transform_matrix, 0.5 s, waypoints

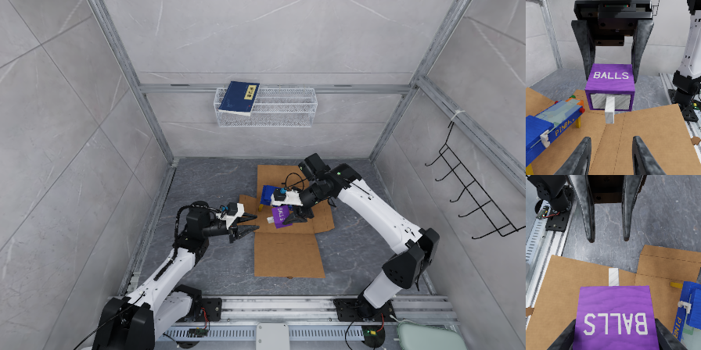R 242 -12 254, -11 66 -75, 99 16 -1, 58. L 221 87 236, 18 -98 -9, -98 -18 2, 35. Camera -114 64 889, 64 -1 -77, 0 -100 1
right matrix: -0.111 0.988 -0.110 0.242 0.739 0.156 0.656 -0.012 0.665 -0.009 -0.747 0.254; gripper: 0.058
left matrix: 0.032 -0.983 0.180 0.221 -0.084 -0.183 -0.980 0.087 0.996 0.016 -0.089 0.236; gripper: 0.035

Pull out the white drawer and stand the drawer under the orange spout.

right matrix: -0.106 0.986 -0.132 0.238 0.735 0.167 0.657 -0.012 0.670 -0.027 -0.742 0.256; gripper: 0.045
left matrix: 0.033 -0.983 0.182 0.221 -0.083 -0.185 -0.979 0.087 0.996 0.017 -0.088 0.236
